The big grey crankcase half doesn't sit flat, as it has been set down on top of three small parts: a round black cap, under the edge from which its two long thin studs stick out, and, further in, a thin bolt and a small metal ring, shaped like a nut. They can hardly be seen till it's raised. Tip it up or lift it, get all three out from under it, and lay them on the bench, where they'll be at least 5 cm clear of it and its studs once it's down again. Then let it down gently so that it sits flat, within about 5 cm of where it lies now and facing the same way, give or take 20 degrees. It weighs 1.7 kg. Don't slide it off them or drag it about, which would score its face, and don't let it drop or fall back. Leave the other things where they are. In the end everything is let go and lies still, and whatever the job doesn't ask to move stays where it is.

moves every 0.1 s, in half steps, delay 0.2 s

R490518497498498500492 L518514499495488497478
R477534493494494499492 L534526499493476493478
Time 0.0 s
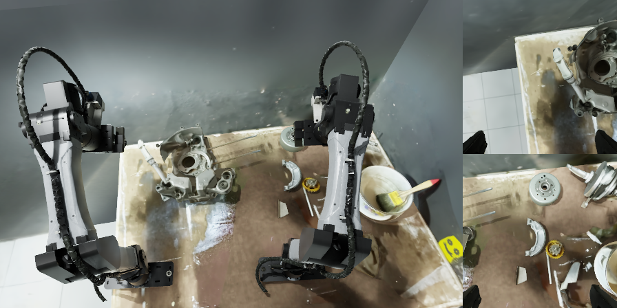C557 R557657368500588547600498503093 L418656362498588548600500504093

R458564486488490500500 L562548495486454488487
R445576484488486498500 L573558489484434484500
R434592479488486498500 L581564488483416482500
R429602482487486496500 L577568487483404482500
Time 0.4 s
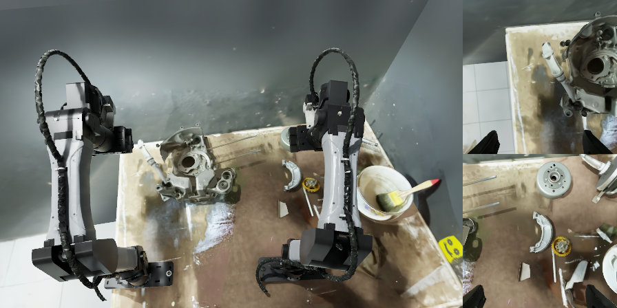C557 R553666367497591541600499508086 L426662362498591542599497512072

R427606484487486496500 L577572491481400483500
R430606488487486496500 L578578493479400483500
R438594493490490497500 L584586492480402485500
R443586494492492497500 L589592489480404487500
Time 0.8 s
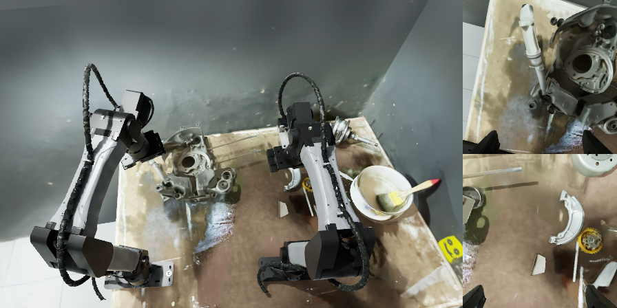C557 R540685362494596528598500521086 L443673361495595529589491546072

R453572499492494499500 L581590488480404487500
R460562500492496499500 L572588492480404485500
R472542502496498499500 L549578491482416486500
R480530501 L535572491484432488500
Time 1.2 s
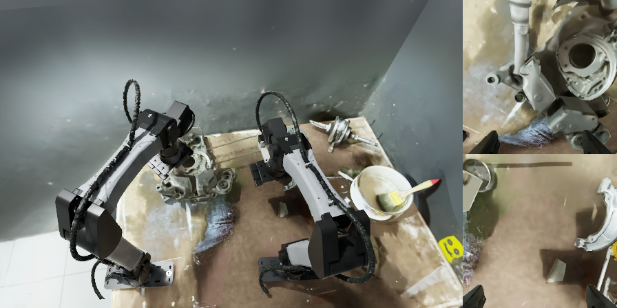C557 R530699359494598520596500529086 L459687361494599516563492578072

R490516499 L519556489489456494500
R498510498 L507544491493474497500
R500506498 L501526490494486501500
R501506496 L498514488494492501500
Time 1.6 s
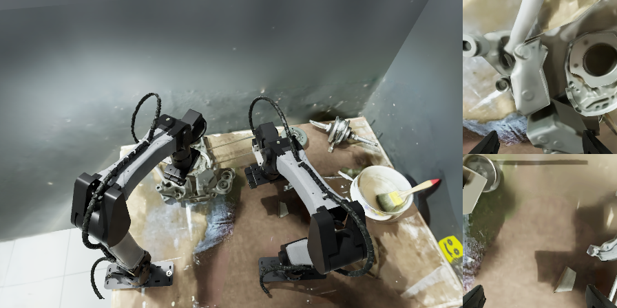C557 R527703360493598520595501530086 L465698361496600508536494593072

R503506493 L496508488494496503500
R503506492495500497500 L496508484492498503500
R503506492495500497500 L493508483491498505500
R503506492 L493508481491498505500
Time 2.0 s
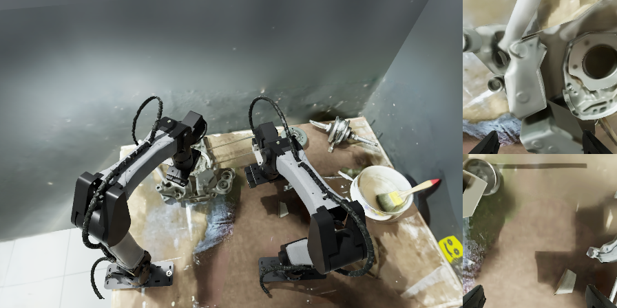C557 R527703360493598521595501530086 L465699362498600510532492594072

R503504493 L491508481491498505500
R503502493 L491506483493498505500
R501500496 L494504487494500503500
L497502492
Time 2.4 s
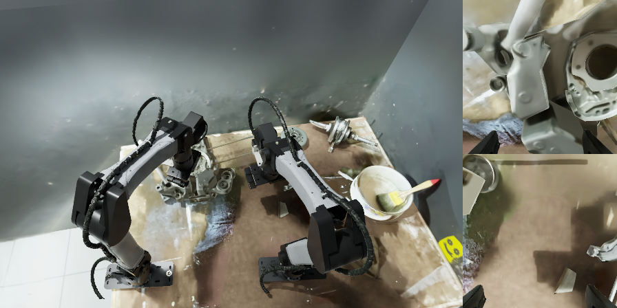C557 R527704360494598519595500530086 L465700361497600508532493595072

hold
hold
hold
hold
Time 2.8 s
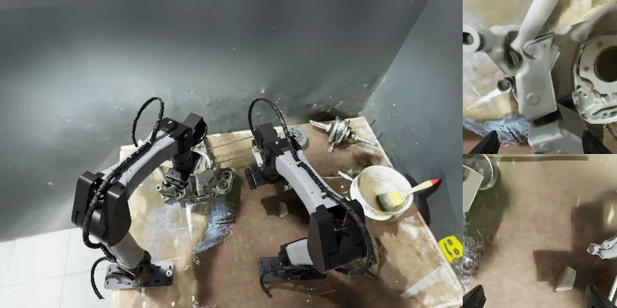C557 R527704359494598519596500530086 L465700360496600506531496595072

L498522500
L496546501500500502500
L496558503
L502554514506500499500
L505540521510500497500
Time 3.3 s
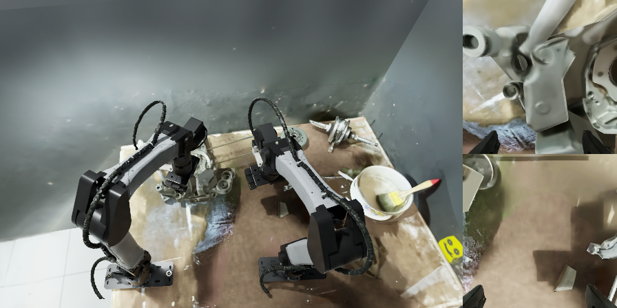C557 R527704359494598518595500530086 L463705357494600502531500595072

L506530525512500496500
L505516523512500496500
L505506521510500497500
L503500520508500499500
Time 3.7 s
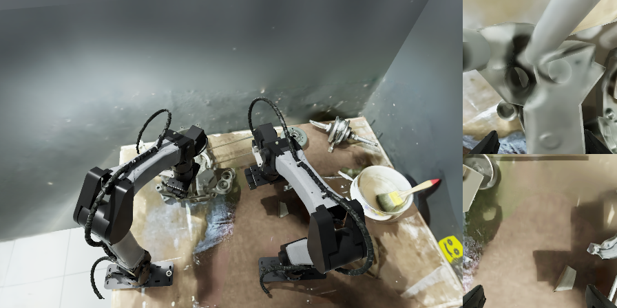C557 R527704359494598518595500530086 L463712357494600502531500595072

L502498516508500499500
L500498514506500499500
L500498514506500499500
L500498512
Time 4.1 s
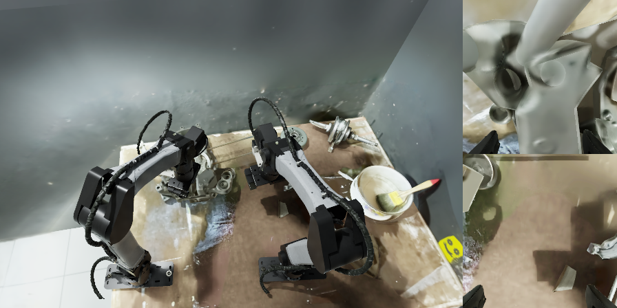C557 R527704359494598518595500530086 L464713358495600504531498595072

L499498508
L499498506
L499498504
hold
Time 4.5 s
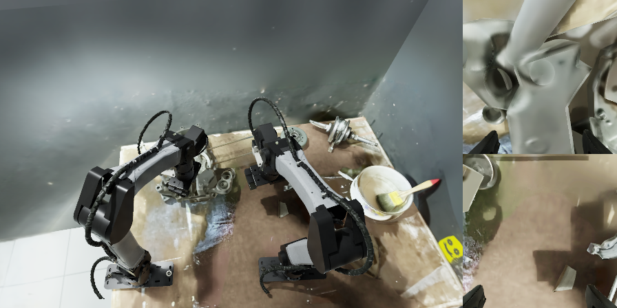C557 R527704359494598518595500530086 L464713359495600505531496595072

hold
L500498500500500500460
L500498500500500500460
L500498500500500500460
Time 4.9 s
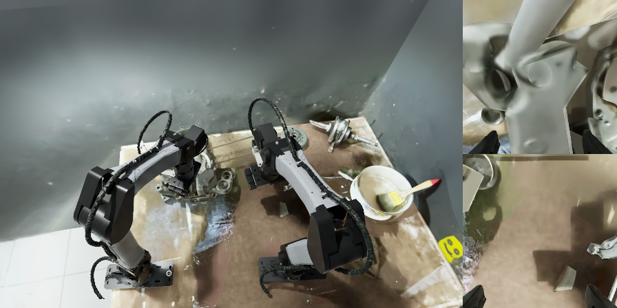C557 R527704359494598518595500530086 L464713359495600506531496595063

L500498502502500500460
L500498502502500500460
L500498502502500500460
hold
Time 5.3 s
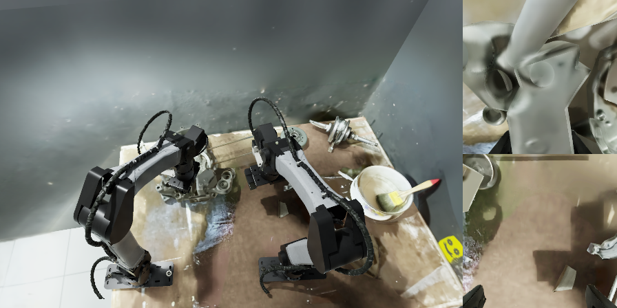C557 R527704359494598518595500530086 L464713359495600505531496595047

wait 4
L504484516510500497490
L510470529517500493490
L515454534523500491490
L522440537528500486490
L519440536526500486490
L517442536526500486490
L517442536526500486490
L519442536526500486490
L519442534526500486490
L517442534526500486490
L517442534526500486490
L520446540526500486490
L523452547529498488490
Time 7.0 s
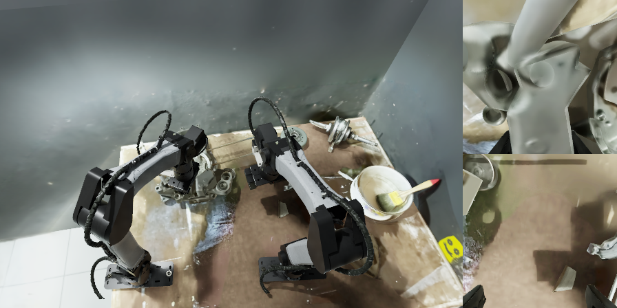C557 R527704359494598519595500530086 L463712358495600504532498595047

L521462549527498488490
L519474548523498491490
L516484540519498493490
L513490531514498496490
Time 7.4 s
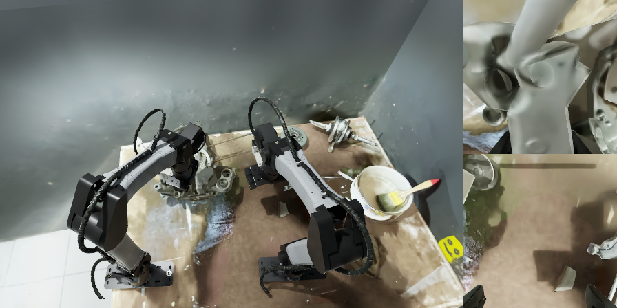C557 R527704359494598519595500530086 L464707359498600509532492594047

L507494523510498499490
L505496518508498499490
L502498514506498499490
L501500510
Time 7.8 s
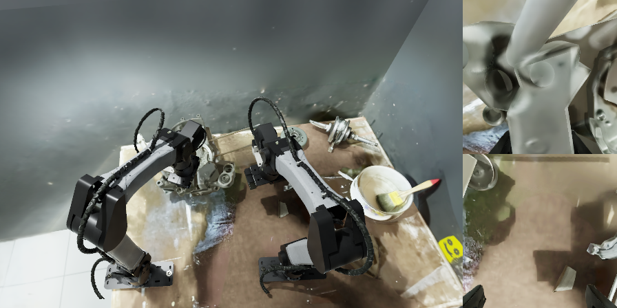C557 R527704359494598519595500530086 L466706361500599513532487594047

L499500508
L501500506
hold
hold
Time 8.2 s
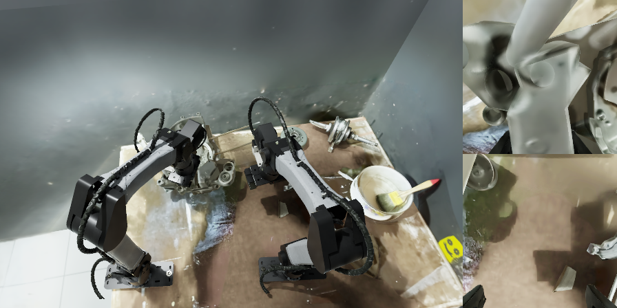C557 R527704359494598519595500530086 L466706363501599515531486594047

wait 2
L488490490497500505490
L476478475491498507490
L453466458482494517490
L431458441475492522490
L399462430475488522490
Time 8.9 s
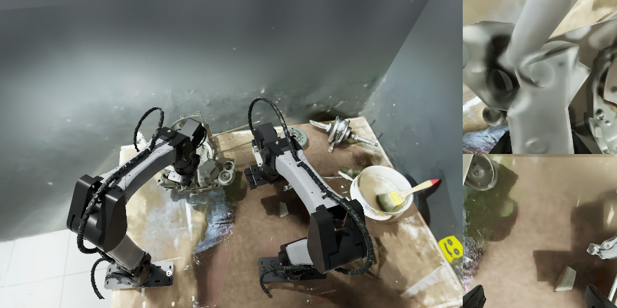C557 R527704359494598519595500530086 L466704363500599515531486594047

L369468422479488519490
L344476416481488519490
L331490411480492517490
L331510410476496518490
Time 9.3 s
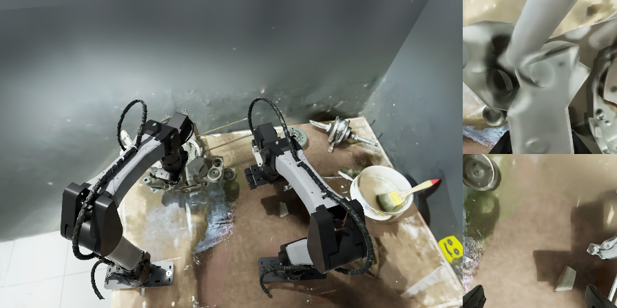C557 R527704359494598519595500530086 L454697360496599512524489596047

L341526408472500514490
R484510513496500501500 L353532410469504509490
R469518523494500499500 L369530418470506502490
R442536543488500498500 L378526427475508496490
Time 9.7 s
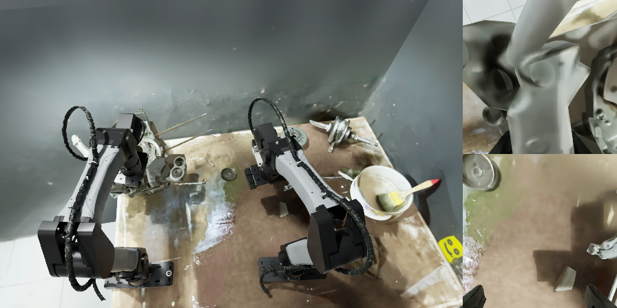C557 R527704359494598519595500530086 L425692353487598513513489599047

R426548557485502496500 L384524436479508493490
R409558572483506494500 L391524445482508488490
R402564577483508494500 L399522458488508488490
R411566570485508494500 L414522476491510483490
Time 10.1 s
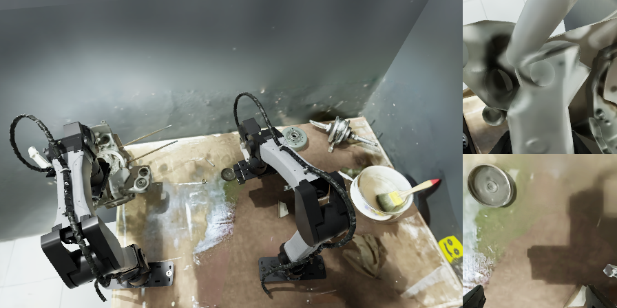C557 R517710366496599511594500533086 L400692343480598504506497600047

R424566558483508494500 L424522493497510482490
R452566533485508494500 L444520504501510480490
R472564516487506494500 L461522510505510479490
R493554495489506496500 L484522513505508477490
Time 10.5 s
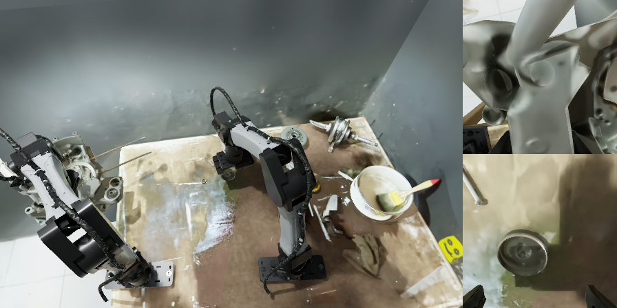C557 R501721380498600504595500532086 L380692335477597497503504600047

R501542494493504497500 L500526512506508475490
R503526493 L518528514506506473490
R505520491 L526528514506506473490
R508518485493504497500 L533528517508504473490
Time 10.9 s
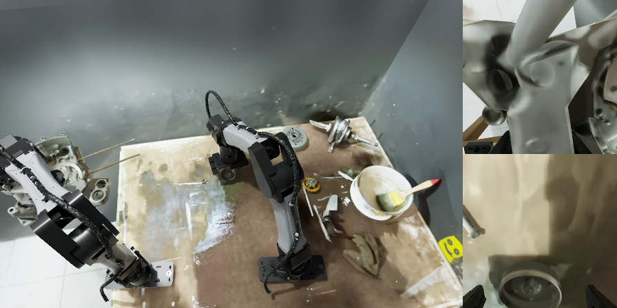C557 R498728382500600502595500531086 L372691334475597496504505600047

R510520482491502495500 L533528517508502473490
R511520480491502495500 L533528517508502473490
R511520480491502495500 L533528517508500473490
R510516482491502495500 L533524517508500475490
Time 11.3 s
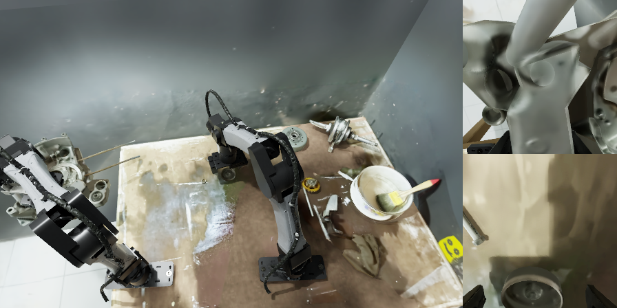C557 R498728383499600503595500531086 L371691334475597496506506600047

R506512487493502497500 L532518513509500478490
R505504491 L530510512510500482490
R503500493 L527506508508500485490
R503498495 L521504507506500487490
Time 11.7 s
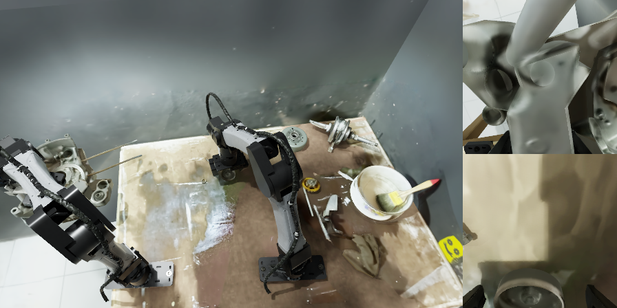C557 R499730381501600500595499530086 L373694335481598497506505600047

R501498496 L517504504505500491490
L512502502503500493490
L506502501
hold
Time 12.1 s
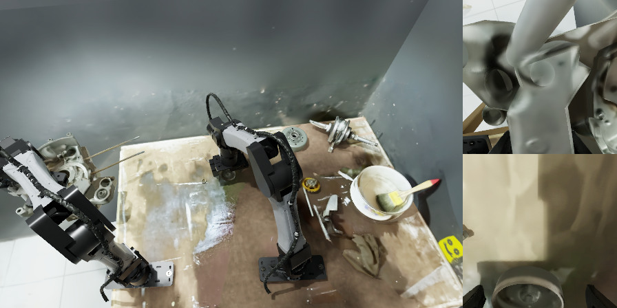C557 R499731380501600499596499530086 L375694336485599499506502600047

hold
hold
hold
R496504501502500500460
R494510501502500500460
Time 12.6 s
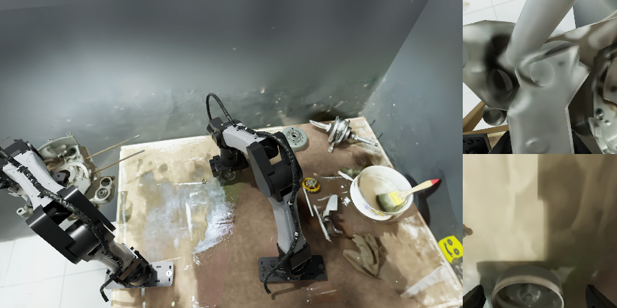C557 R499731380501600499596499530086 L375695336486599499506501600047

R494510501502500502460
R494508503502500502460
R494488501502500502460
R496468499502500500460
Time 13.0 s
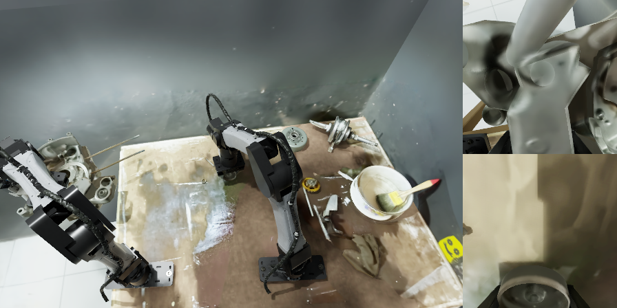C557 R499731380501600498596499529053 L375695336486599500506501600047

R494452475502496502490
R492438449502492502490
R491440410505490503490
R492450378505488503490
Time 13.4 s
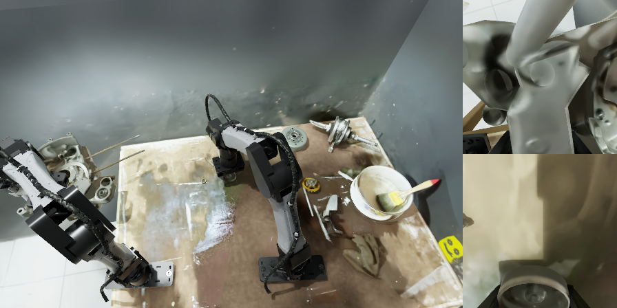C557 R499730377502600497595499530053 L375695336486599500506501600047

R493468357505488503490
R489480356507488505490
R485486371509492507490
R481488384509496509490
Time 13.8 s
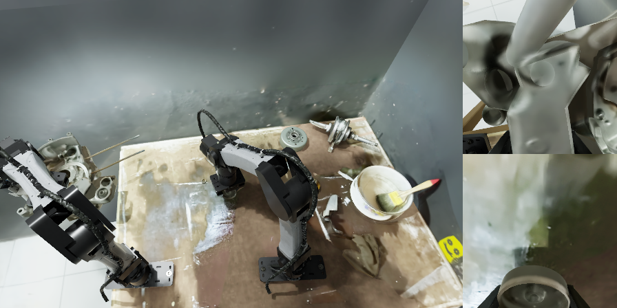C557 R499724355504600496592498539053 L375695336486599500506501600047

R480494406509498509490
R482500420507500507490
R485510450507502507490
R486520472505504507490
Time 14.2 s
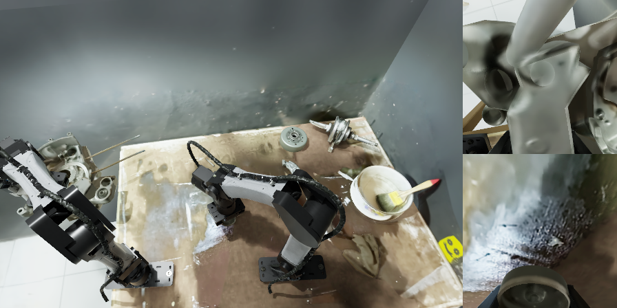C557 R498724332504600497588498547053 L375695336486599500506501600047

R487526496507506509490
R485528506507504509490
R481526511507502509490
R482524513505502507490
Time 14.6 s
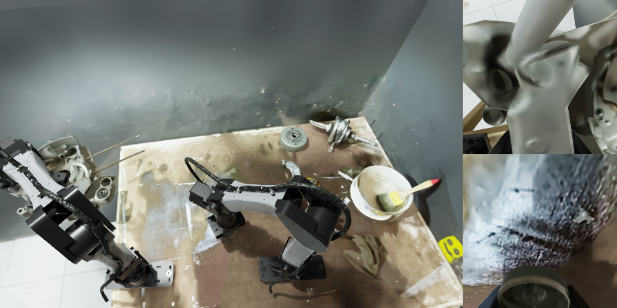C557 R499728325505600496588498547053 L375695336486599500506501600047

R484516513505500507523
R485508510505500505523
R489506510505500503520
R491504507
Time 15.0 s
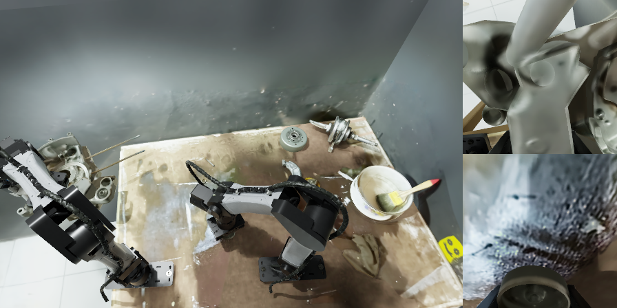C557 R498731326503600498589499546064 L375695336486599500506501600047

R491504507
R491504507
R493498507
R493490507
R493490507
R493490507
R493490507
R493490507
R495492507
R497494505
R500496502
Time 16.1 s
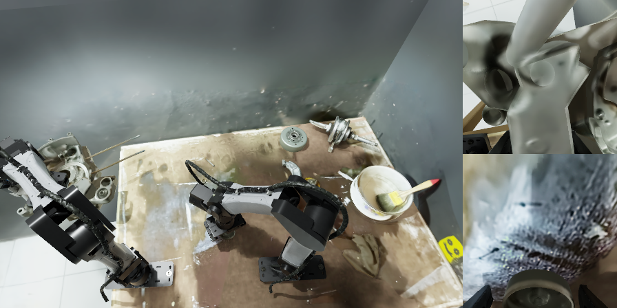C557 R496730326501600499589500546074 L375695336486599500506501600047

R502496502
hold
hold
hold
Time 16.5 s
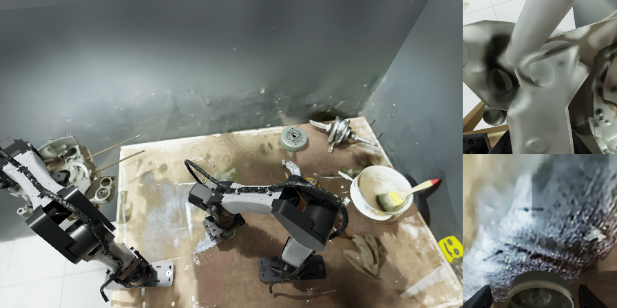C557 R496730327501600499589499546074 L375695336486599500506501600047

hold
hold
hold
hold
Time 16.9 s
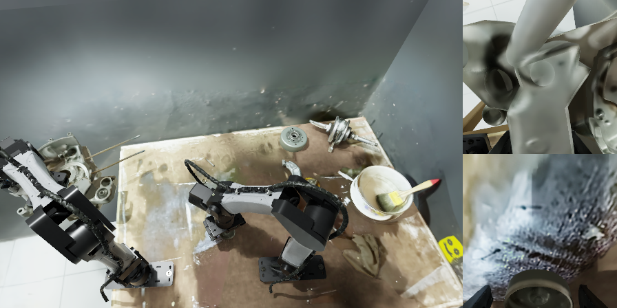C557 R496730327502600499589499546074 L375695336486599499506501600047

R498478502
R498460502
R489450524
R484452543500498500500
R475472576498494498500
R468492602495492495500
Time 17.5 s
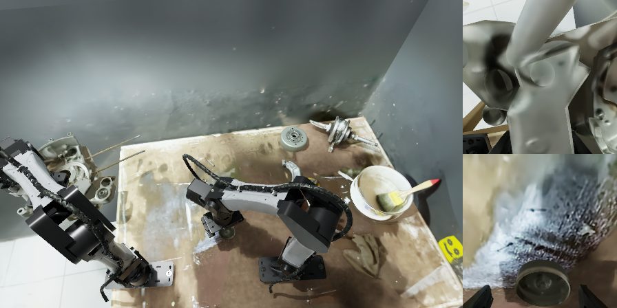C557 R494724329499600501589500546074 L375695336486599499506501600047

R461510621495488493473
R454514628495484495473
R452514626495482497485
R453514622495482497500
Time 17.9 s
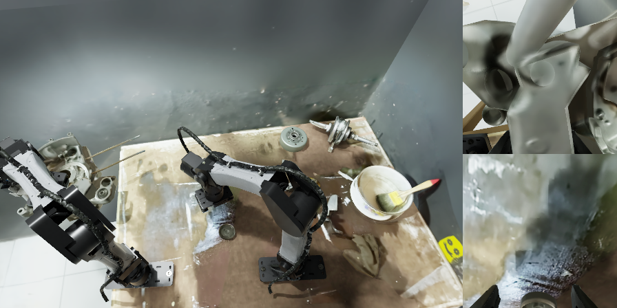C557 R486720347499600501589500545055 L375695336486599499506501600047

R462524601493482495500
R472536583493484493500
R489554546491486493500
R499566522491490493500
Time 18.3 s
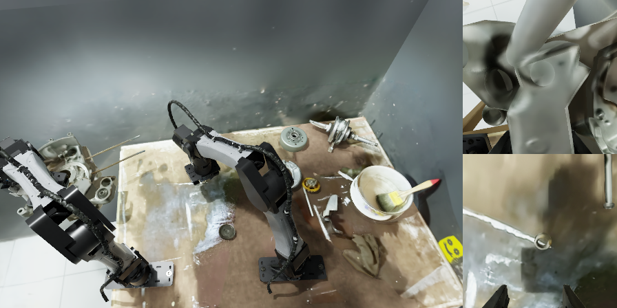C557 R476720369498600503587501549047 L375695336486599499506501600047

R507564505493492495500
R503556504495494497500
R502544502
R504538499
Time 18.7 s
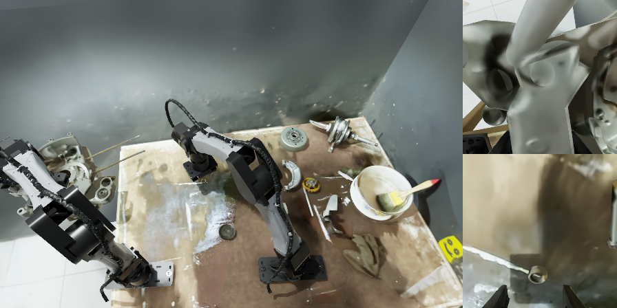C557 R475726374500600500585500552047 L375695336486599499506501600047

R506534497495498497500
R508534497495498497500
R507534495493498497500
R507534495493498497500
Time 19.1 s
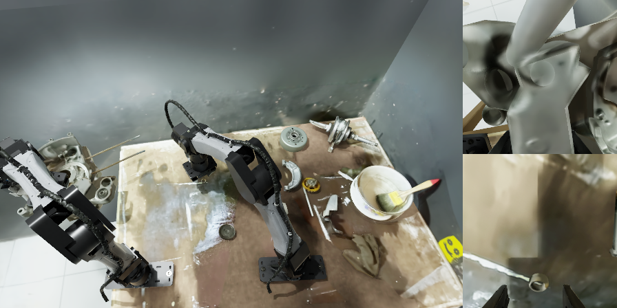C557 R474727374499600501585500553047 L375695336486599499506501600047

R507530495495498497500
R506516497
hold
hold
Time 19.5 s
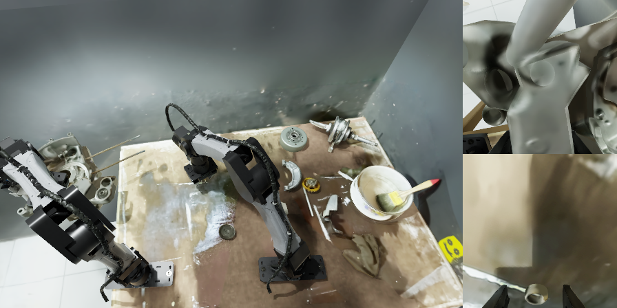C557 R475731374501600499585499553047 L375695336486599499506501600047

hold
hold
hold
R502504498
R502504498
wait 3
R504506497498500500460
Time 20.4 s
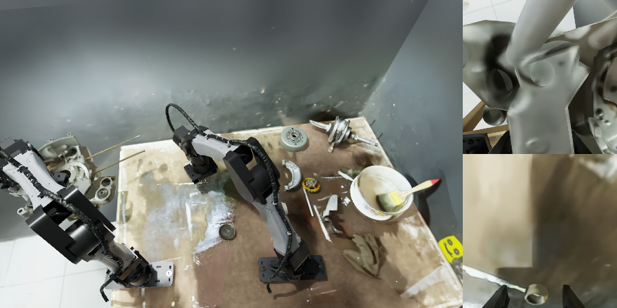C557 R475731374501600499584500554047 L375695336486599499506501600047

R505508495498500500460
R505506495500500498473
R505506495498500498483
R505486493498500498483
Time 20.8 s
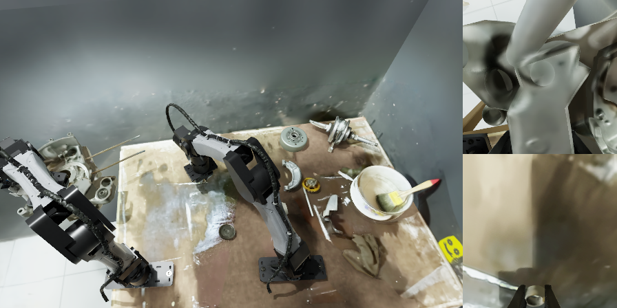C557 R475731374500600500584500554017 L375695336486599499506501600047

R505464491498500498483
R505448465498498498490
R505434439498496498490
R501434397500492500490
R494436363503490504490
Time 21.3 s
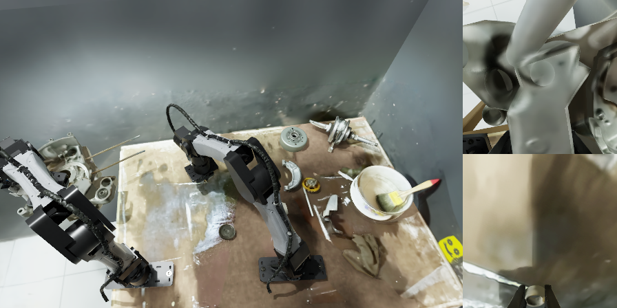C557 R477731372502600498584500554017 L375695336486599499506501600047

R490450348505492505490
R485462357505496507490
R483474383507500509490
R482482404505502509490
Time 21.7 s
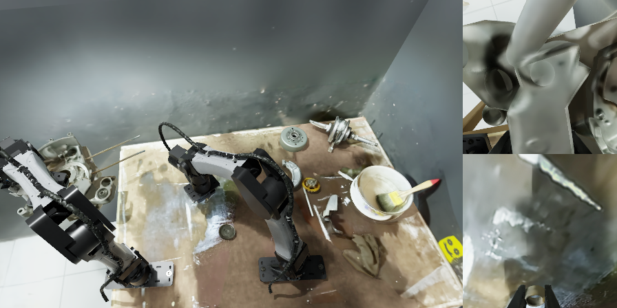C557 R479726349505600496579499561017 L375695336486599499506501600047

R482494434505504509490
R482502458505506509490
R481510481506506511490
R481514495506506511490
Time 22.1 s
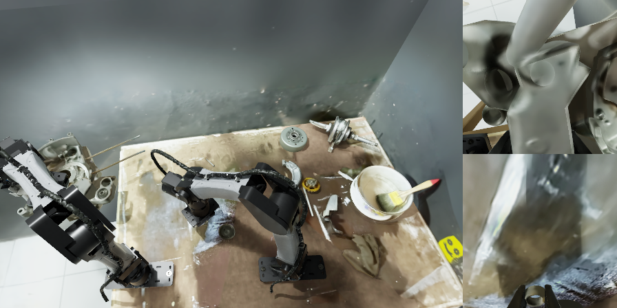C557 R479727333506600497577498564017 L375695336486599499506501600047

R478510501506504511490
R476506503505504509490
R480504501503502508524
R480502501503502508524
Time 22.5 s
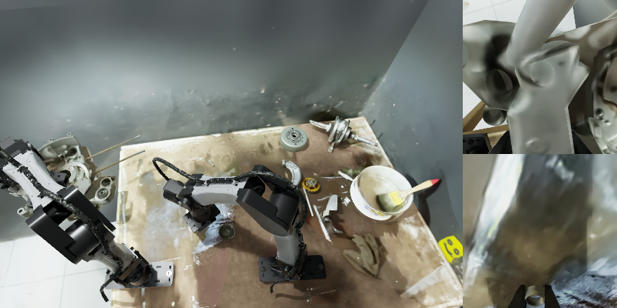C557 R480731331505600497578498563017 L375695336486599499506501600047

R478502501503502510520
R475504496499502510500
R475504496499502510500
R475504496499502510500
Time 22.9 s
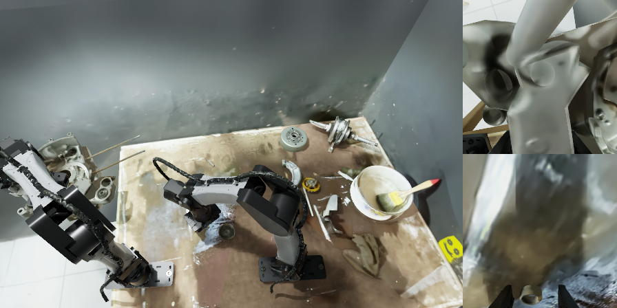C557 R481731332506600500578496563040 L375695336486599499506501600047

R475498496499502510500
R475490496499502510500
R475490496499502510500
R475490496499502510500
R475490496499502510500
R475490496499502510500
R475490496499502510500
R487490496
R496490501
R498490502
R499490504
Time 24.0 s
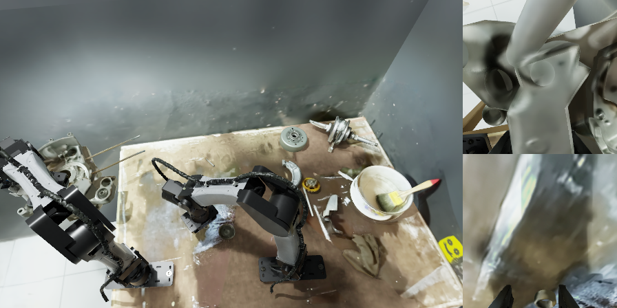C557 R477731331501600499578500562040 L375695336486599499506501600047

R500492502
R504494499
R506498499
R504498499
